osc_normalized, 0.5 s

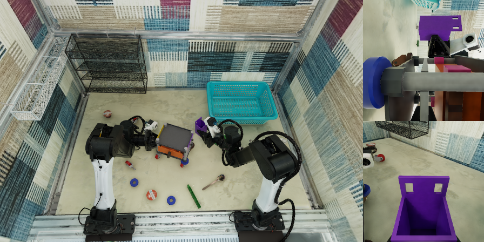R 402 -94 96, 73 64 -26, 66 -75 2, 41. L 348 91 75, -5 -100 -2, 2 -2 100, 6. Camera -168 33 982, 57 -3 -82, -2 -100 1

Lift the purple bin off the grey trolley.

[0.294, 0.104, -0.152, 0.016, 0.014, -0.139, 0.33, 0.000, 0.000, 0.000, 0.000, 0.000, 0.000, 1.00]
